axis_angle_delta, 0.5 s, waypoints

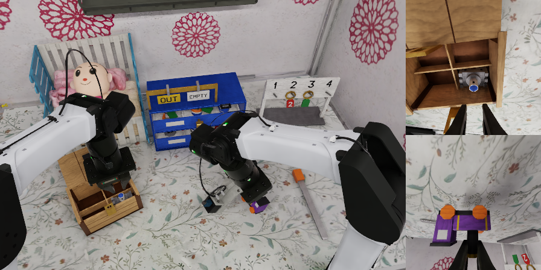R 246 -192 96, 12 -40 -91, 95 31 -1, 12. L 309 130 102, -2 0 -100, 25 -97 -1, 21. Camera -119 2 745, 65 -12 -76, -18 -98 0

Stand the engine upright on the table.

right position: -0.9 -4.6 0.4; rotation: -0.97 -0.22 0.12 15.7; gripper: 0.0
left position: 0.0 0.0 0.0; gripper: 2.1
